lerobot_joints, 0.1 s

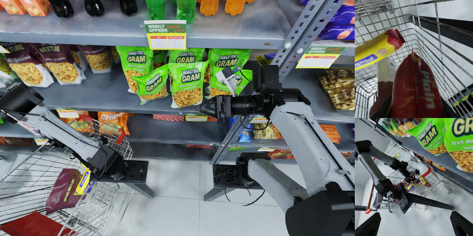R joints 2 51 39 -50 -64 -9, 170 -71 211, 17 91 -39, 57 -41 -71, 94. L joints 64 137 46 -16 -9 96, 64 422 -168, -26 -19 -95, -51 -81 30, 54. Camera -139 3 651, 51 2 -86, 5 -100 0
{"right_j1.pos": 2.3, "right_j2.pos": 50.5, "right_j3.pos": 39.3, "right_j4.pos": -50.3, "right_j5.pos": -63.9, "right_j6.pos": -8.9, "right_grip.pos": 100, "left_j1.pos": 64.2, "left_j2.pos": 136.6, "left_j3.pos": 46.0, "left_j4.pos": -15.9, "left_j5.pos": -8.7, "left_j6.pos": 95.9, "left_grip.pos": 57}

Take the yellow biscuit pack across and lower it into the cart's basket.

{"right_j1.pos": 2.3, "right_j2.pos": 50.5, "right_j3.pos": 39.3, "right_j4.pos": -50.3, "right_j5.pos": -63.9, "right_j6.pos": -8.9, "right_grip.pos": 100, "left_j1.pos": 65.7, "left_j2.pos": 145.2, "left_j3.pos": 47.1, "left_j4.pos": -12.4, "left_j5.pos": -14.5, "left_j6.pos": 98.8, "left_grip.pos": 46}
